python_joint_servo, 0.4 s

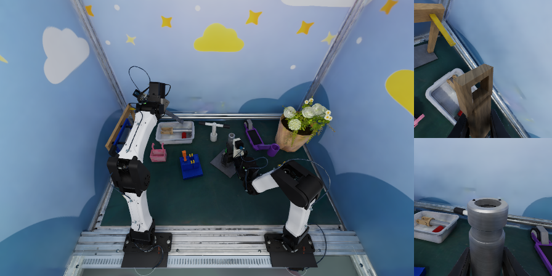R joints 37 107 37 75 20 -3, 410 -71 184, 95 28 9, 28 -96 2, 31. L joints -7 112 121 -47 -21 -60, 534 297 321, 78 26 -57, 61 -54 58, 24. Camera -142 54 870, 65 0 -76, 0 -100 0
right.servo_j([0.641, 1.874, 0.648, 1.315, 0.344, -0.055])
right.gripper.move(0.031)
left.servo_j([-0.130, 1.959, 2.111, -0.825, -0.368, -1.055])
left.gripper.move(0.024)

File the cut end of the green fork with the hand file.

right.gripper.move(0.024)
left.servo_j([-0.208, 1.904, 2.129, -0.994, -0.189, -1.321])
left.gripper.move(0.000)
